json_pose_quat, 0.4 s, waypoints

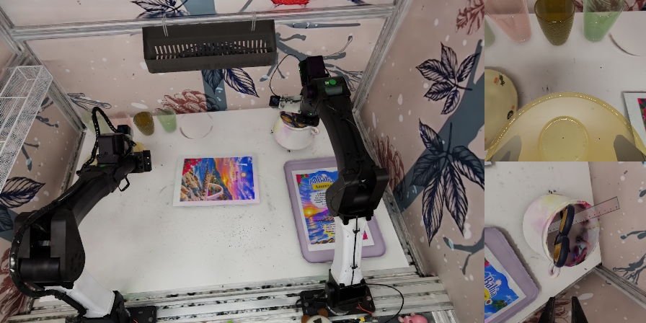R 510 -281 237, 50 -8 -86, 82 -26 51, 13. L 474 279 118, 71 -2 -71, -3 -100 0, 80. Camera -93 -41 903, 55 -4 -83, -8 -100 -1
{"right": {"position": [0.510, -0.281, 0.237], "rotation": [0.191, 0.773, 0.577, 0.184], "gripper": 0.013}, "left": {"position": [0.474, 0.279, 0.118], "rotation": [0.006, 0.924, -0.013, 0.382], "gripper": 0.080}}

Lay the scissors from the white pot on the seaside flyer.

{"right": {"position": [0.518, -0.277, 0.234], "rotation": [0.126, 0.792, 0.539, 0.258], "gripper": 0.022}, "left": {"position": [0.493, 0.339, 0.122], "rotation": [-0.012, 0.922, 0.038, 0.385], "gripper": 0.060}}
